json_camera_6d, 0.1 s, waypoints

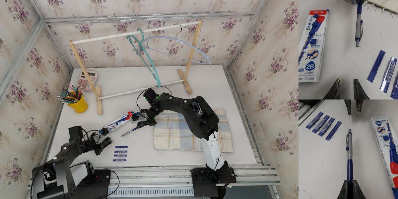R -56 149 940, -63 67 39, -48 -73 48, 8. L -219 225 921, 66 -3 75, 56 68 -47, 21. Camera 923, -2 -54 -84
{"right": {"position": [-0.056, 0.149, 0.940], "rotation": [-0.605, -0.120, -0.787, -0.482, -0.732, 0.481], "gripper": 0.008}, "left": {"position": [-0.219, 0.225, 0.921], "rotation": [0.499, -0.729, -0.469, 0.556, 0.684, -0.472], "gripper": 0.021}}

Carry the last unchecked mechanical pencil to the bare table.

{"right": {"position": [-0.096, 0.161, 0.969], "rotation": [-0.603, -0.068, -0.795, -0.547, -0.690, 0.474], "gripper": 0.000}, "left": {"position": [-0.218, 0.224, 0.921], "rotation": [0.495, -0.729, -0.472, 0.554, 0.684, -0.475], "gripper": 0.022}}
